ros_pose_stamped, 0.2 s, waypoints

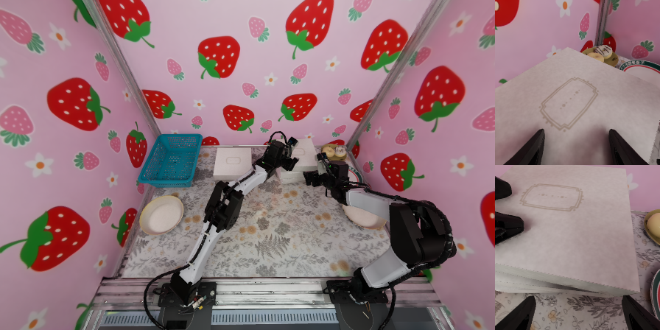R 465 -236 110, 82 17 -55, 20 -98 0, 85. L 541 -139 145, 59 -71 -38, -77 -64 -1, 64. Camera -51 89 798, 64 -1 -77, -1 -100 0
right_pose: {position: {x: 0.4653, y: -0.2356, z: 0.1102}, orientation: {x: -0.875, y: -0.090, z: -0.472, w: 0.048}}
right_gripper: {position: 0.0852}
left_pose: {position: {x: 0.5414, y: -0.1385, z: 0.1455}, orientation: {x: 0.753, y: -0.354, z: 0.504, w: 0.233}}
left_gripper: {position: 0.0643}

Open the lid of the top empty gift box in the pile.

right_pose: {position: {x: 0.4654, y: -0.2369, z: 0.1101}, orientation: {x: -0.877, y: -0.089, z: -0.469, w: 0.047}}
right_gripper: {position: 0.0656}
left_pose: {position: {x: 0.5395, y: -0.1355, z: 0.1349}, orientation: {x: 0.765, y: -0.355, z: 0.488, w: 0.224}}
left_gripper: {position: 0.0641}
